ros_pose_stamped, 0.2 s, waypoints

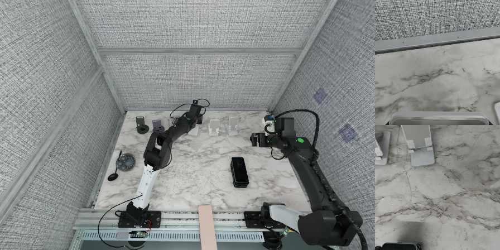R 324 -302 225, 65 2 -76, 3 -100 0, 98. L 585 25 112, 80 -14 -59, -17 -99 0, 64. Camera -127 67 876, 64 1 -77, 0 -100 -1
right_pose: {position: {x: 0.3241, y: -0.3023, z: 0.2246}, orientation: {x: -0.939, y: -0.016, z: -0.345, w: 0.007}}
right_gripper: {position: 0.0981}
left_pose: {position: {x: 0.5855, y: 0.0252, z: 0.1119}, orientation: {x: 0.888, y: -0.077, z: 0.452, w: 0.038}}
left_gripper: {position: 0.0642}

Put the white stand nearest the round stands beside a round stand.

right_pose: {position: {x: 0.3238, y: -0.3024, z: 0.2245}, orientation: {x: -0.939, y: -0.016, z: -0.344, w: 0.006}}
left_pose: {position: {x: 0.5863, y: 0.0231, z: 0.1039}, orientation: {x: 0.888, y: -0.080, z: 0.452, w: 0.037}}
left_gripper: {position: 0.0238}
